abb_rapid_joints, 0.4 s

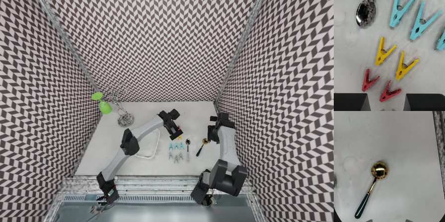R joints -68 77 66 -62 -1 -9, 228 -385 137, 28 -8 -96, -18 -98 3, 49. L joints 5 145 141 -68 7 102, 389 -112 73, 11 -31 -95, -45 83 -32, 11. Camera -113 -88 881, 64 2 -77, 0 -100 -2
T_ROB_R: MoveAbsJ [-67.7,77.1,66.1,-62.2,-0.8,-8.6], vmax, fine, tool0;
T_ROB_R: g_MoveTo 48.6;
T_ROB_L: MoveAbsJ [4.9,144.9,140.7,-68.1,6.7,101.7], vmax, fine, tool0;
T_ROB_L: g_MoveTo 10.5;

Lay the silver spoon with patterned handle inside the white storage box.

T_ROB_R: MoveAbsJ [-58.1,70.8,59.9,-59.6,2.7,0.3], vmax, fine, tool0;
T_ROB_R: g_MoveTo 32.9;
T_ROB_L: MoveAbsJ [5.1,134.3,135.4,-69.4,3.5,87.2], vmax, fine, tool0;
T_ROB_L: g_MoveTo 49.1;
